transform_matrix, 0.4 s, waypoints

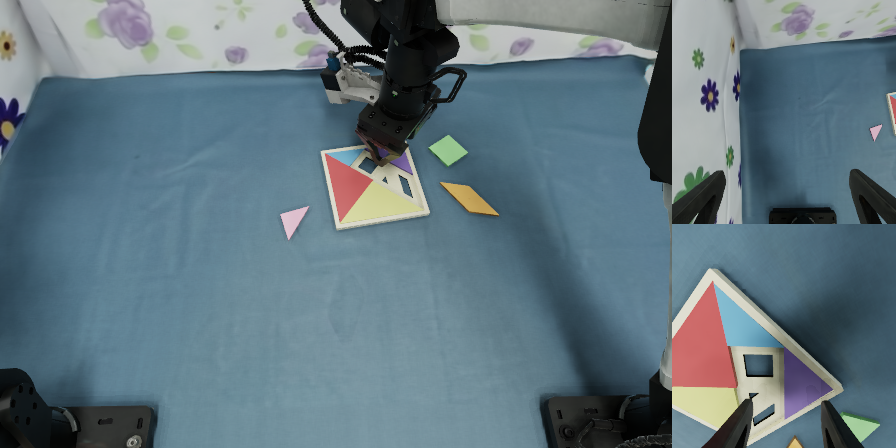R 368 -66 36, 3 2 -100, 81 -58 2, 50. L 277 351 316, 46 -1 -89, -2 -100 0, 94. Camera -5 31 497, 47 -3 -88, -2 -100 3
right matrix: 0.580 0.814 0.034 0.368 0.814 -0.581 0.015 -0.066 0.032 0.018 -0.999 0.036; gripper: 0.050
left matrix: 0.889 -0.021 0.458 0.277 -0.020 -1.000 -0.007 0.351 0.458 -0.003 -0.889 0.316; gripper: 0.094

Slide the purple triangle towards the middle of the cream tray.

right matrix: 0.401 0.913 0.075 0.352 0.914 -0.405 0.033 -0.072 0.060 0.055 -0.997 0.051; gripper: 0.093
left matrix: 0.889 -0.022 0.458 0.277 -0.021 -1.000 -0.007 0.351 0.458 -0.004 -0.889 0.316
